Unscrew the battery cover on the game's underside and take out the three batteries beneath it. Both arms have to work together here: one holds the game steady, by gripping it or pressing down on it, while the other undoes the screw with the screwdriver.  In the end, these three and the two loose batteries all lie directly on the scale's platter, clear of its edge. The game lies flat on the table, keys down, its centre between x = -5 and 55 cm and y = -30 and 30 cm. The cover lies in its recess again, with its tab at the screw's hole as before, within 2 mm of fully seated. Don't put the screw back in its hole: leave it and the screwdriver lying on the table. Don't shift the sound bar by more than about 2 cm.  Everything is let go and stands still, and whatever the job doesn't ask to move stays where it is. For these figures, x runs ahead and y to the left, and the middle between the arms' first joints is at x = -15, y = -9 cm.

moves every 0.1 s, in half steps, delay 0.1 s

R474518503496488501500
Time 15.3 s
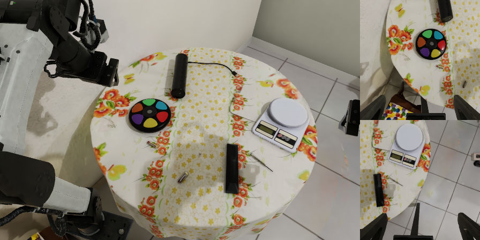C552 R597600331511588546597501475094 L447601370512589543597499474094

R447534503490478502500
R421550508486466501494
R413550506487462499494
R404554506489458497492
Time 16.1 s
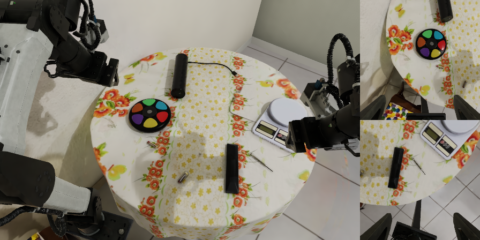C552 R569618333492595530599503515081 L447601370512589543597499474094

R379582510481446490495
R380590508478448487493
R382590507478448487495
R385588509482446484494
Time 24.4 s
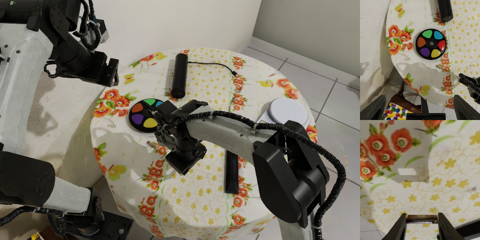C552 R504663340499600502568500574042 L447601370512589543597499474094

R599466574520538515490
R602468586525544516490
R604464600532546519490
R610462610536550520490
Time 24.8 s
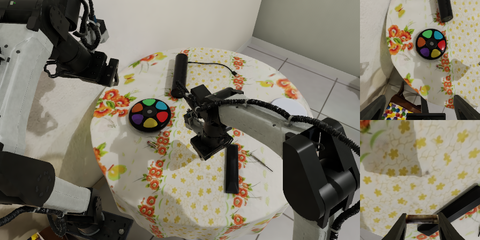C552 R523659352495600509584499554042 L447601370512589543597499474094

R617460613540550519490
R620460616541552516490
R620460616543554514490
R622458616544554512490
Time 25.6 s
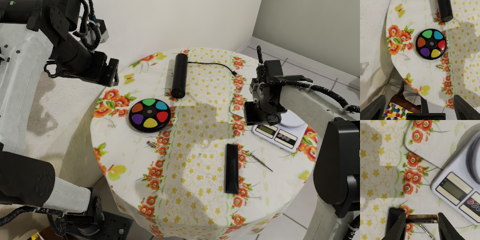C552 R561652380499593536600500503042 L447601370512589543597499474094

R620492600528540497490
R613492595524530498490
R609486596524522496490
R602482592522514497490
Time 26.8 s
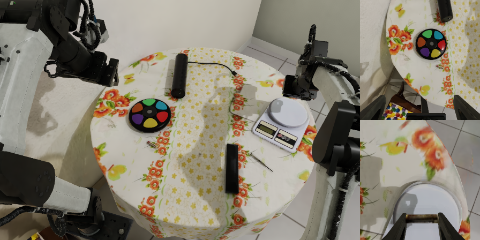C552 R599653409512587549597500476042 L447601370512589543597499474094

R517546525508494498490
R512546515506494499490
R513550511506496499490
R513550511504496501490
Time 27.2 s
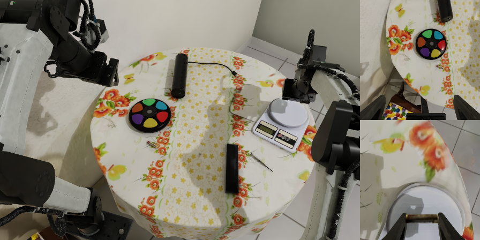C552 R599657410512587548597499477042 L447601370512589543597499474094

R513546511506496500490
R514534513506496500490
R514524513508496498490
R515514517510496498490
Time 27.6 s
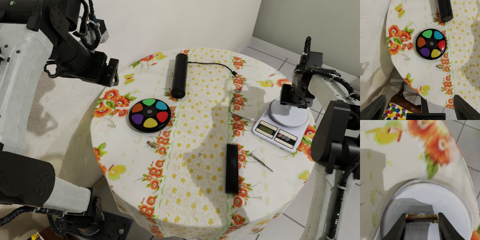C552 R599663409511588546597500477042 L447601370512589543597499474094

R515512517510496498490
R514512515508496498490
R514512513508496498490
R514510513508496498490
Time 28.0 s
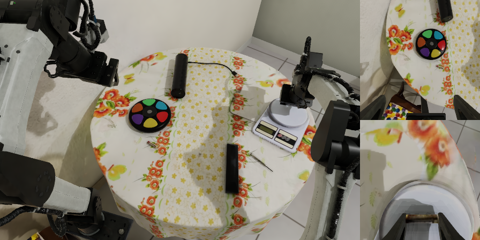C552 R599663410511587547597500478042 L447601370512589543597499474094

R509508512506498500490
R505502511
R500498508
R499494504
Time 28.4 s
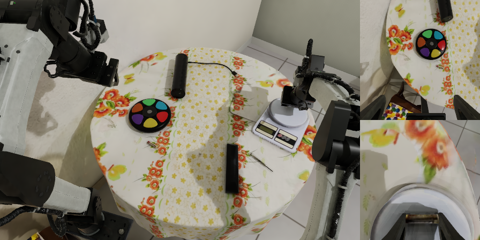C552 R601665411511586549598500479042 L447601370512589543597499474094

R499496502
hold
hold
R500498498500500500514 L508518500494488493493
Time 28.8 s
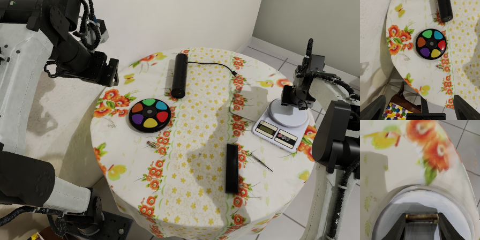C552 R601664411510586550598500479042 L447601370512589543597499474094

L518536498486476487493
R500498498500500500512 L527554501480456478487
L531558507479440472491
L535566510477430473484
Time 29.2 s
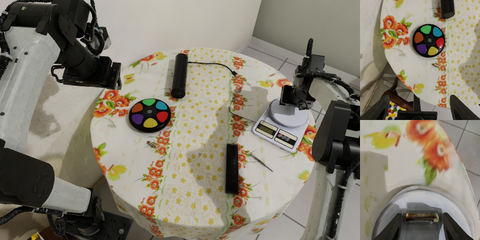C552 R601664411510586550598500479056 L450608369514592536599490488079

L537576509473426474489
R500482498 L541584506470426479482
R500466498 L540588504469426483488
R500442498 L542590502470426489482
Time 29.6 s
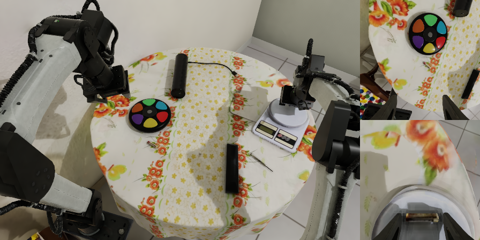C552 R601665411510586550598500479056 L456620369514596526596481519060

R500418498 L541590500471426493488
R488410495500502508500 L539592498471428499482
R475418482498506515500 L539592498471428501488
R456440464491510531500 L539592500475424506490
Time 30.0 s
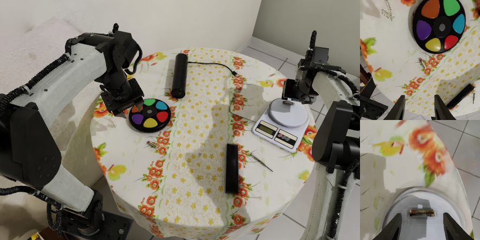C552 R601657412510586551598501479056 L463635369510599513585485551037

R440450451490514542500 L539590500477420508500
R427438446489518552500 L539592498484434510500
R416424445490522558500 L536596495488448509500
R405420435484528566500 L533594494494466508500
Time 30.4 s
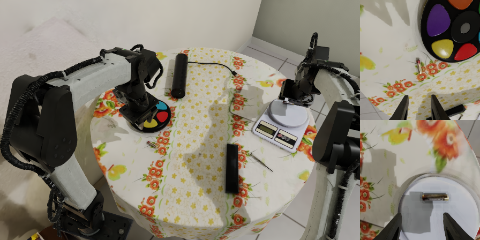C552 R594657407496590544595517473056 L471650369505600503565494576031

R395422428477532572500 L532588496498478507500
R376426410459538583500 L521558501499486504500
R358430396445544594500 L509530502501492504500
R353426393433548595505 L499510502501494504500
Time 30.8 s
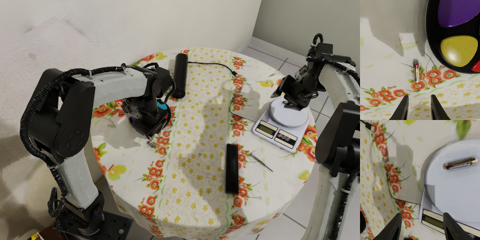C552 R582651399472589536579542456056 L476662368503600501558497582031

R356414396430548592505 L493506496500496506500
R371408407433544579500 L491506490498496507500
R382404418437540570500 L489506488496498507500
R396408431444534557500 L491506488496498507500
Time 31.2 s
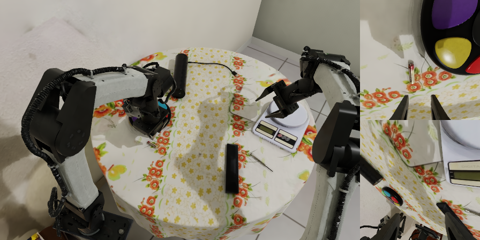C552 R565647388444580519547550428060 L477662369504600503556495583031

R404414440449530550500 L491504490495500505500
R414430439459518535500 L493504489495500505500
R423444433467506525500 L493504489
R419446426475502517500 L495504489
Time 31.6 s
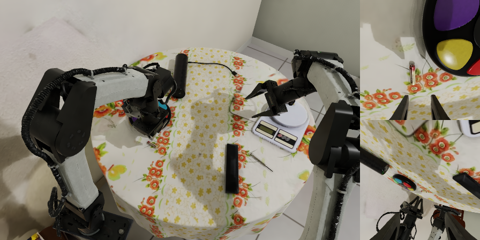C552 R553642383430571512529543414060 L476662369502600503556496583031

R412440421481502513500 L496502491
R409434424488504509500 L497500495
R410428438496504507500
R439440462500504506500
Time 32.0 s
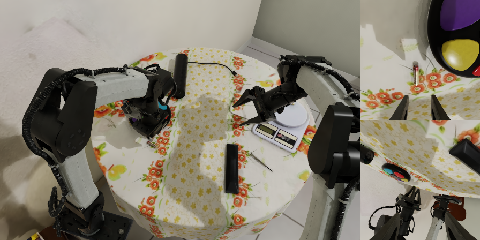C552 R541639372428569504528535411060 L476663368501600501556498583031

R468456479500506506500
R489470488497506505500
R495476487495504505500
R494472485495504505500
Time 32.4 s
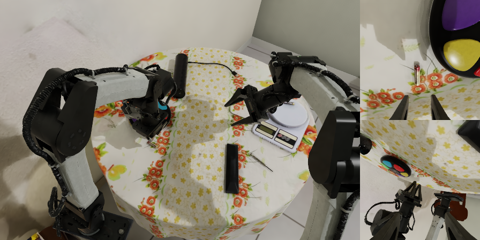C552 R535636370427568505528537411060 L476663367500600501556499583031

R494470485495504505500
R494472485497502505500
R496476484
R497486486
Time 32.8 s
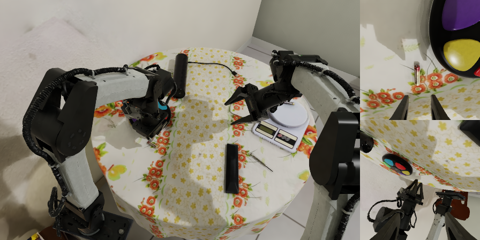C552 R534633370426567506526537411060 L476663367500600501556499583031

R499498490
R500504492
R499504496
R500506498
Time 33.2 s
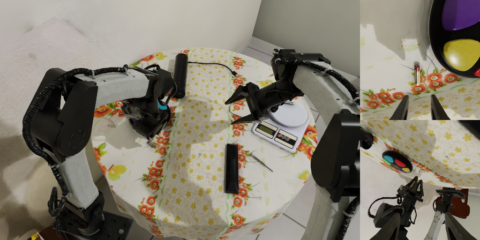C552 R534632369425566506526536410060 L476663367500600501556499583031

R500504500
R500504502
R500504502
R500504502
R500504502
R500504502
R500504502
R500504502
R500504502
R500504502
R500504502
R500504502
L506518507503500497500
L509534510507500494500
L509536510507500494500
L505542503
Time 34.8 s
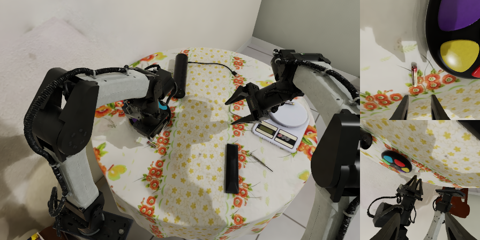C552 R534632368425566505526536410060 L476664368501600502556497583031

L504542499501500498500
L503540497
L501538496
L501534496
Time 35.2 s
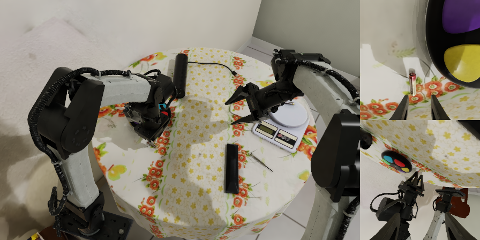C552 R534632368425566505526536410060 L476669369501600503556497583031

L499530496
L498528492498500500500
L495526489
L492526485496500501500
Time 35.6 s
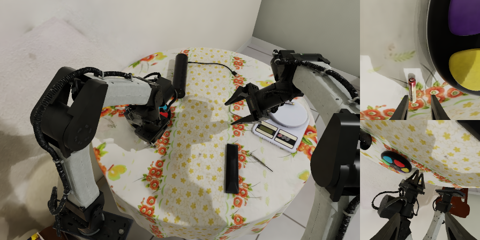C552 R534632368425566505526536410060 L476672368501600502556497583031

L492524485
L495520489
L498518490
L498516492
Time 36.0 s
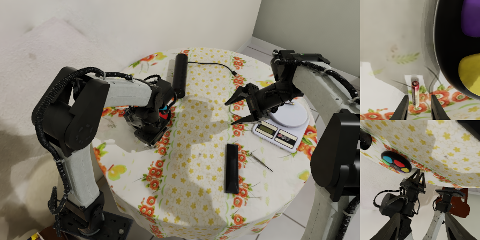C552 R534632368425566505526536410060 L476673368501600502556498583031

L496514491
L496514491
L496514491
L498510492
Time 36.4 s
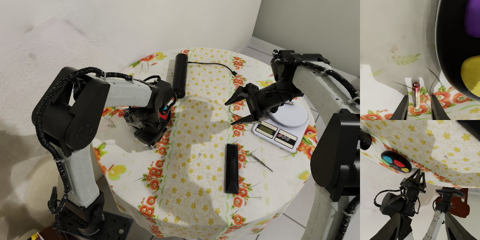C552 R534632368425566505526536410060 L476674367501600501556499583031

L501506498
L502504500
L502504500
L500500500
L500498500
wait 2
L502498500500500500469
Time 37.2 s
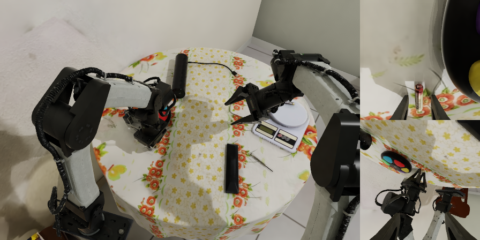C552 R534632368425566505526536410060 L475674367500600501556499583031

L502498500500500500469
L502498500500500500488
L500498500500500500491
L500498500500500500491
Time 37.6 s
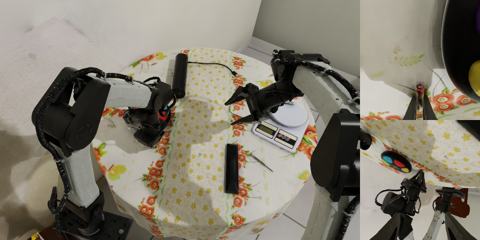C552 R534632368425566505526536410060 L475674367500600501556499583009

L500498500500500500491
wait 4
L500472500
L500448498
L502426500
L505408503503502497491
L522416507514512490491
L539430509521524484491
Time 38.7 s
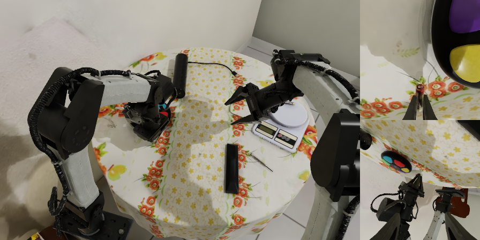C552 R534632368425566505526536410060 L476667368501600502556498583009

L572436523539542476491
L600434543554556468491
L615430545562562461491
L617428537564562461491
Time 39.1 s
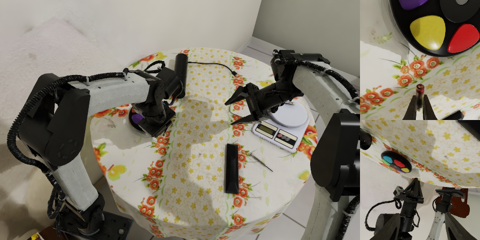C552 R534632368425566505526536410060 L485659370512598516569480570009

L617424528566562461491
L619414523568560458491
L616412520566558459491
L614410517566556459491
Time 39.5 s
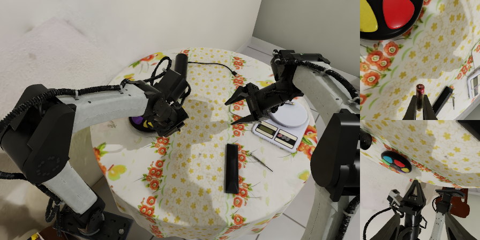C552 R534632368425566505526536410060 L501652371536586535580452535009

L601418509561550462491
L590424506557544465491
L582440498542536471491
L578452491530530478491
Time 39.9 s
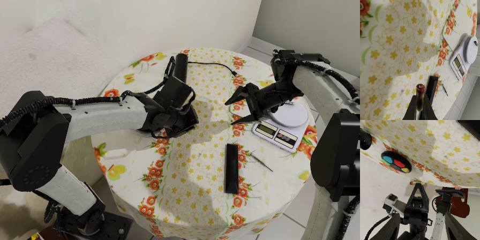C552 R534632368425566505526536410060 L510649370551576541580441511009

L590442496522522482491
L599438502517514485491
L582440512515508486491
L552444520513502484491
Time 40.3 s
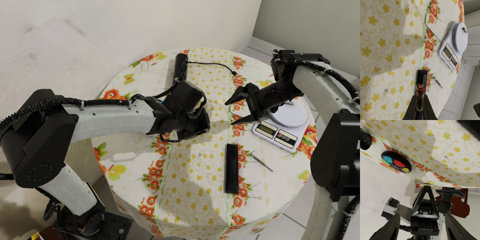C552 R534632368425566505526536410060 L522646366558572538578437498009

L521460519512498489491
L517466518510498489491
L517466518510498489491
L515466519510496489491
L517468518510498489491
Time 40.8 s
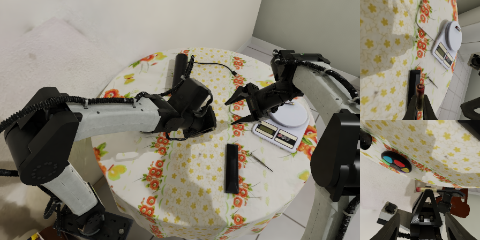C552 R534632368425566505526536410060 L524644366560570538577436496009

L517470516508498490491
L511478512506498492491
L508488506
hold
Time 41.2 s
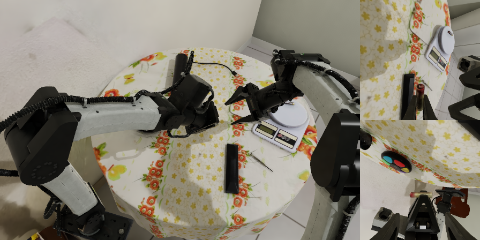C552 R534632368425566505526536410060 L526640369562566542574433495009

hold
hold
hold
hold
L498504499
L498504499
L498504499
L500504498
hold
L500504498
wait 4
R486514501
R474524503
R476528502
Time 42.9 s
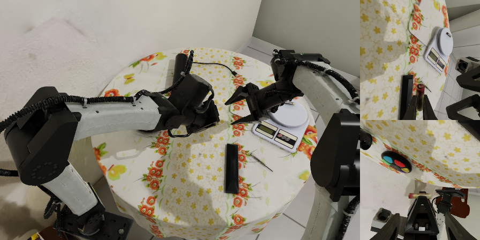C552 R534632369425566506526537411060 L527640369562566542574433495009

R470534495494502500500
R472532495492504500500
R476532496492504500500
R478528495494504500500
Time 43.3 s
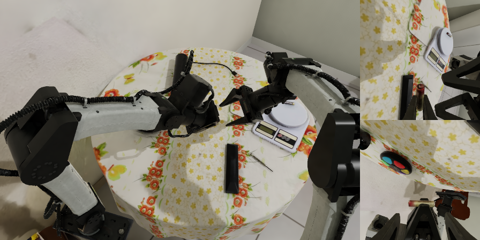C552 R530636370426567506527537411060 L527640369562566542574433495009

R484522496494504500500
R484524494494504500500
R484522494492504500500
R483526490492504500500
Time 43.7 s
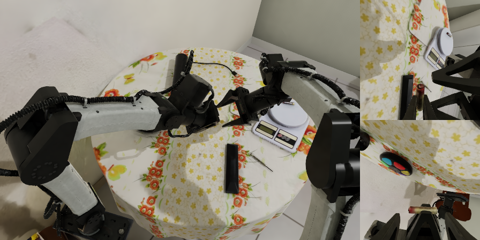C552 R528638370426567506526538411060 L527640369562566542574433495009

R483522490492504500500
R489522490492504500500
R494516491494504500500
R496514491494502500500
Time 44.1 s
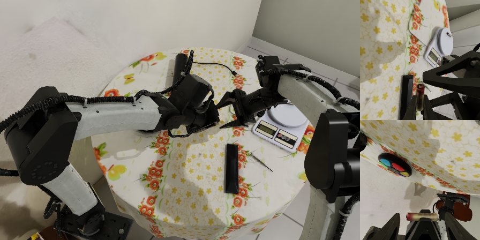C552 R527639370426567506526537411060 L527640369562566542574433495009

R495512489492502500500
R495512489492502500500
R495512489492502500500
R495510489492502500471
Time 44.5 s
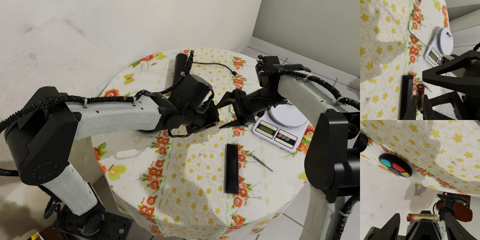C552 R527640370426567507526537411060 L527640369562566542574433495009

R495512489494502500471
R496508491494502501485
R498506492496502501491
R499500494498500499491 L500492502
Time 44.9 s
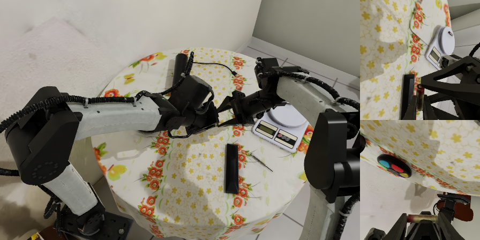C552 R526641370426566506525536410042 L526641368562567542575434495009

R499498494498500499491 L500490502
R499496496 L500490502
R499496496 L500490502
R499498496 L500490502
R501496496 L500490502
R501496496 L500490502
R501496496 L500490502
R501496496 L500490502
R501496496 L500490502
R501496496 L502490501
R501496496 L502490501
R501496496 L501490504
R499496496 L501490504
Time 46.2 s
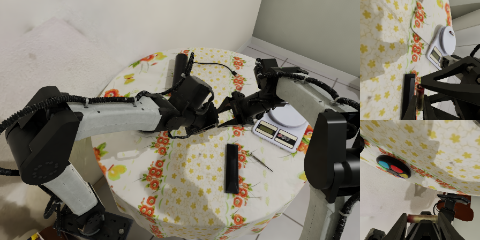C552 R526641370426567506525535410042 L526641368562567541575434496009

R500496498 L501490504
R500496498 L502492501
L502492501
L503492503
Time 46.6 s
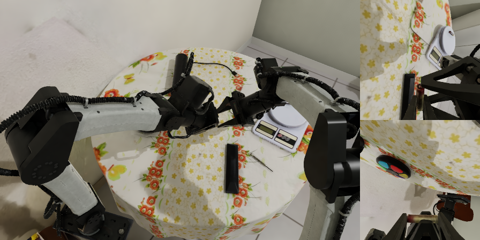C552 R526641370426567506525535410042 L526641368562567541575434496009

L501494504
L501494504
L503494503
L502494501
L502494501
L503494503
L501494504
L501494504
L502494501
L502494501
L502494501
L501494504
L503494503
L503494503
L502494501
L503494503
L503494503
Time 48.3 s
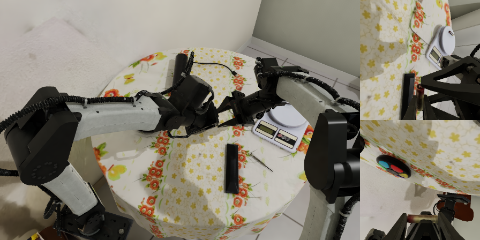C552 R526641370426567506525535410042 L526641368562567541575434496009

R518504508511496493490 L503494503
R535508516521492486490 L503496503
R552512526533488477490 L503496503501500498515
R569518534544484468490 L502498500501502498515
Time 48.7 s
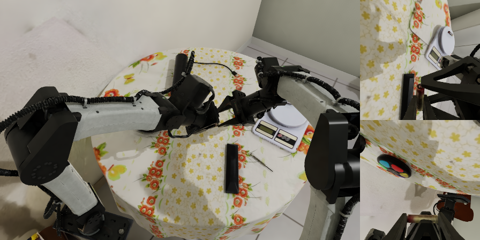C552 R527640370426567506526537410042 L527640368562567542575434495010

R586522544552480460490 L485486491500500498513
R596516562560482458490 L465488474492498502500
R603510573566478452490 L447492462487498507500
R607506582572474449490 L437506454483498513500
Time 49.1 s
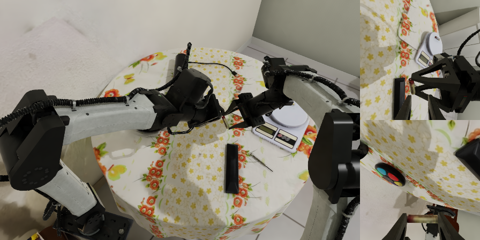C552 R538645371439578510542544420042 L527627369568556547568428487023

R612500591574472442490 L444542458478498518500
R616496599575470440490 L456568466472498521500
R622492605574468434490 L466586471471498524500
R625488611574468432490 L469590475471498524500
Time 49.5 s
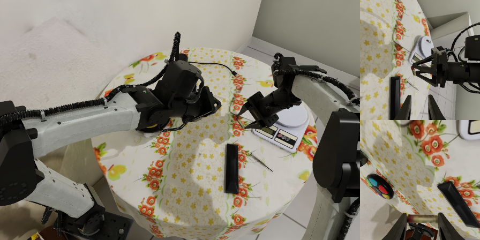C552 R551649376456588519564545438042 L523622366569555548568428486023

R639486617573464420490 L471584476472498521500
R650482627572460410490 L474582478474498519500
R654480628565460405490 L476576479476498519500
R652480627556462405490 L482568480479500516500
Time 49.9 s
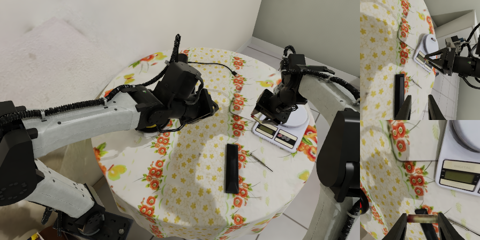C552 R564651382477593529584534459042 L522625366566558547570430488023

R638486620546472422490 L488552485482500511500
R625500613536482437490 L493530489489500505500
R626510608528492454490 L499512494
R631508609526496465490 L503500497
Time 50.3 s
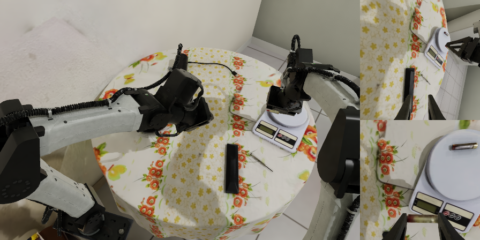C552 R580651391501592538597509478041 L519632364562566542575434495023

R627500612530498474490 L504498499
R620496606530498478490
R597502599532500481490
R578508596535500483490
